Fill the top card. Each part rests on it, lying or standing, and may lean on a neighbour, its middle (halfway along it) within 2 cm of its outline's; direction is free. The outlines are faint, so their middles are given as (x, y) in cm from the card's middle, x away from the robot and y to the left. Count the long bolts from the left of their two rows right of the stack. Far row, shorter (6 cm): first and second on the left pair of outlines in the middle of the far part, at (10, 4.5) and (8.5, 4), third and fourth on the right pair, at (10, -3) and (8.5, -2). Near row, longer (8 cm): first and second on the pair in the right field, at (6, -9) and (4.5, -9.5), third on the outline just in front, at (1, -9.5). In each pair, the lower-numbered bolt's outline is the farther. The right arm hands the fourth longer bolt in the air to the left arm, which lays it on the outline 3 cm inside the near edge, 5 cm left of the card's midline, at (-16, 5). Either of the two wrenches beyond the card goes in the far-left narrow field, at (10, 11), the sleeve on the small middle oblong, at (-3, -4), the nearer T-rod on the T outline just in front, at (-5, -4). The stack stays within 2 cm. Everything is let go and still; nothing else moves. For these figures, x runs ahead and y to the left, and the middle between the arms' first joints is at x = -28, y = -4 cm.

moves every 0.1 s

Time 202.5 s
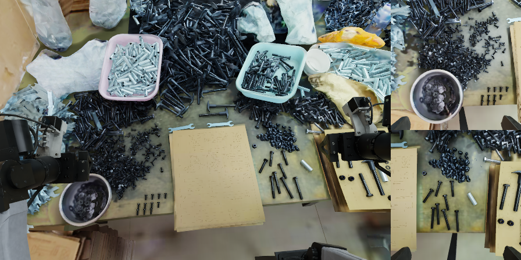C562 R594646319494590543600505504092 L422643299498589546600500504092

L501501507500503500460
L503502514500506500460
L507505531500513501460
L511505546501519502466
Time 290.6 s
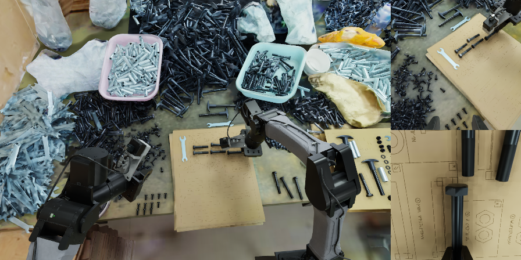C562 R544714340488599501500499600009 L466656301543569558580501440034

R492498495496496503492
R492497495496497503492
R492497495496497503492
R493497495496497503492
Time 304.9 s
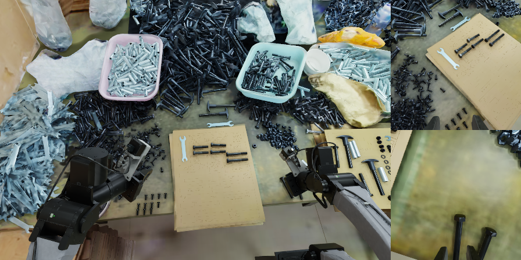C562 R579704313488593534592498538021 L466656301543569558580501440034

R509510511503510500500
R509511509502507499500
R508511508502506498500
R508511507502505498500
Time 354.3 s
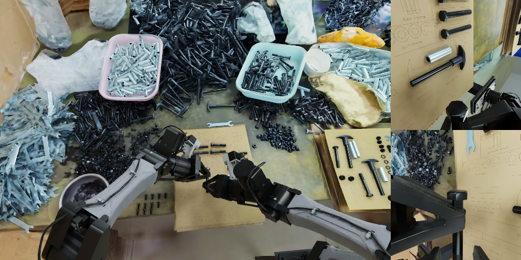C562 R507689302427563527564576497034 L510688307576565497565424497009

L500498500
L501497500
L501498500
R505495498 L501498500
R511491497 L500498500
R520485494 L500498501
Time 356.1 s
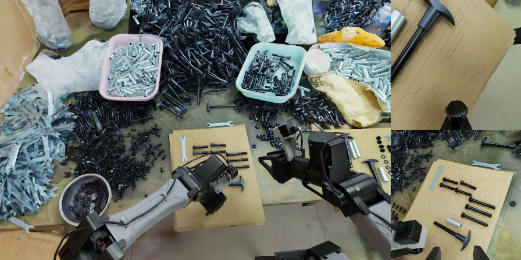C562 R549660316447567552583530547034 L517700285538592493552473419009

R541497482508480475500 L476533478523553537492
R532501480504482479500 L474530487516543532492
R525503480501484483500 L475528492511535528492
R515505481498487488500 L477525497506522522492
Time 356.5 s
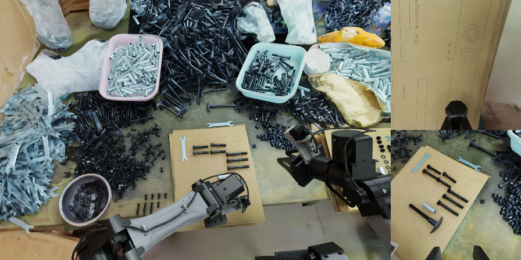C562 R560657314455571553580506560034 L513708280512599499518497402009

R509507483496491493500 L481522499502514518492
R503508485495494496500 L484518500500508514492
R501508487494496499500 L486516500499505512492
R500507489494497500500 L488512500499503510492
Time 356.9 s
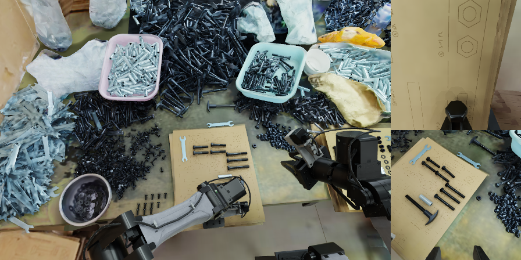C562 R562657313456573552577500564034 L511713280504600499511499401009

R500507490493498501500 L489509500499503508492
R500507491493499501500 L490507500499502507492
R499506493494499501500 L490506499499502507492
R499504495495500501500 L490506499499502507492
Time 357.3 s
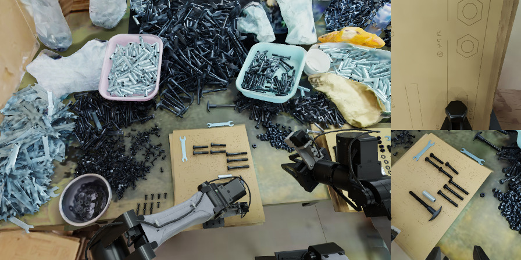C562 R562658311455575549576503565034 L511713280503600499510499401009

R499503498497500500500 L490506499499502507492
R500502500 L490506499499502507492
R500502501 L491505500499501506492
R500502501 L492504499500501505492
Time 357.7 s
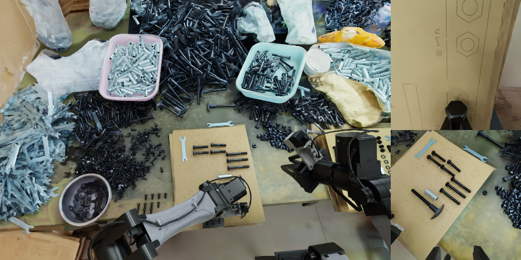C562 R562658310455576547576504565034 L510714280500600499509498400009

L493504499500501504492
L494503498499500503492
L496502498
L498502498
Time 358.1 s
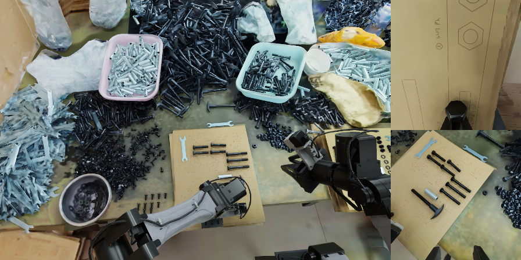C562 R562658310455576547576505565034 L509714280497600499508499400009

L499502499
L499501499
L499501499
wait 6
L500501498
L500501498500500500514
L500501498500500500513
L500500499500500500511
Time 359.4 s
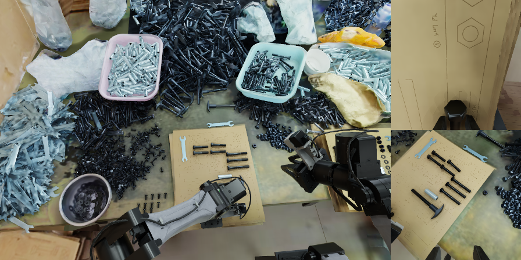C562 R562658310455576547576505565034 L508715280496600499508499400021

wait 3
L503491501502500497500
L505484502503500495500
L507472504505500492500
L509461505507500489500
L506448512509497484500
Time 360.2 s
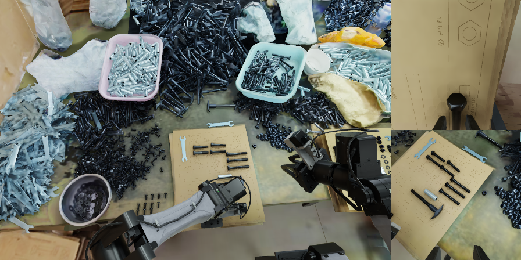C562 R562658310455576548576504565034 L509710280500600501508501400021

L501443517510493482500
L485439528509485479500
L471437540508478476500
L455431546509471472500
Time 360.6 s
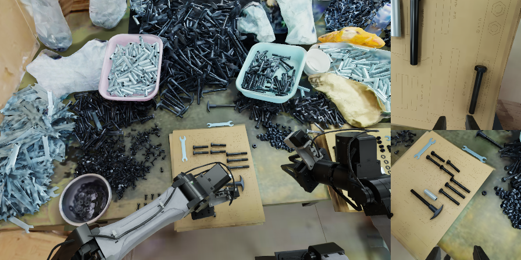C562 R562658310455576548576504565034 L502695288516598510524506403021

L449425546511468469500
L445422538514468467500
L443421532516469467500
L447427521518473470500
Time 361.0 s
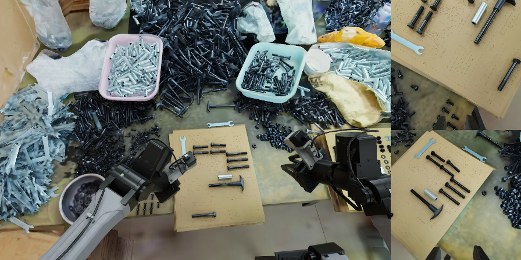C562 R562658310455576548576504565034 L480675299533590529560504420021

L452431516520476472500
L464442509520481477500
L471448508519485481500
L485458508517491485500
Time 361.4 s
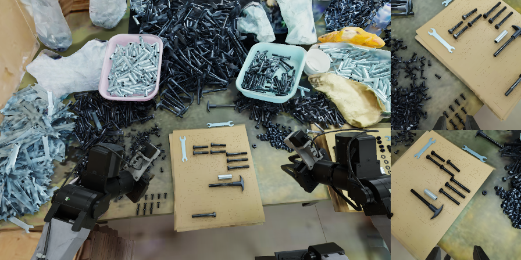C562 R562658310455576547576504565034 L466663299539580547577500436021

L492464509516494488500
L500472510514498491500
L502474511513499493500
L503474512513500494500
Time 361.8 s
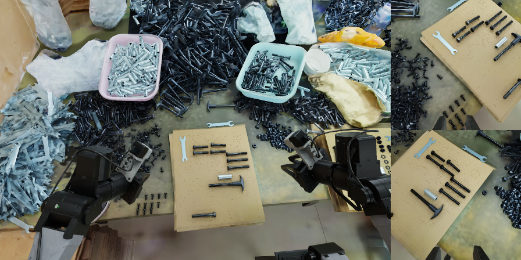C562 R562658310455576547576504565034 L464662298540577549579497439021

L503474512513500495500
L503475512513499495500
L503475512513499495500
L502476512512499496500
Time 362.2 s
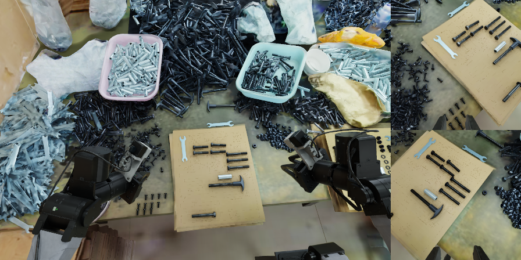C562 R562658310455576547576504565034 L464660299542574552579498439021

L502481511510500497500
L502488509507500498500
L501491507505500499500
L501495504503500499500
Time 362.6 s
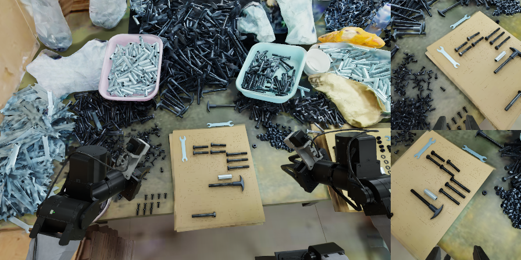C562 R562658310455576547576504565034 L465656301544570557579500439021

L500497502
hold
hold
hold
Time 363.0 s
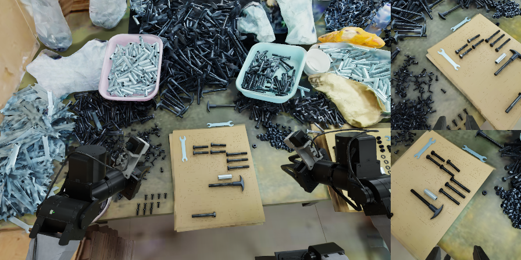C562 R562658310455576547576504565034 L465656302544569557579500439021

hold
hold
hold
hold
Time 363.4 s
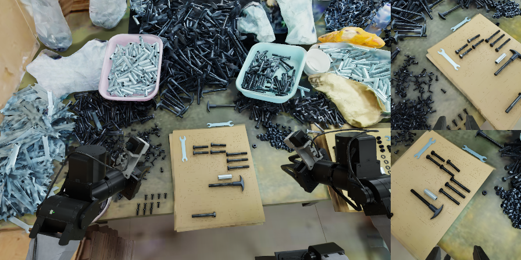C562 R562658310455576547576504565034 L465656302544569557579500439021

hold
hold
hold
hold
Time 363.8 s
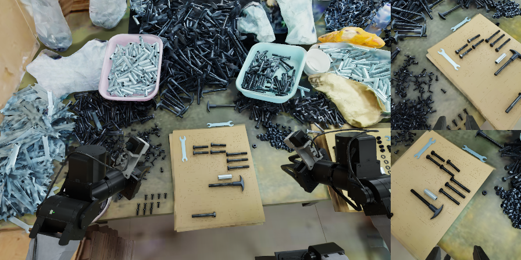C562 R562658310455576547576504565034 L465656302544569558579500439021

hold
hold
hold
hold
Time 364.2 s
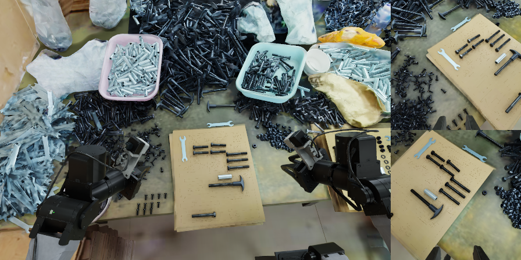C562 R562658310455576547576504565034 L465656302544569558579500439021

done
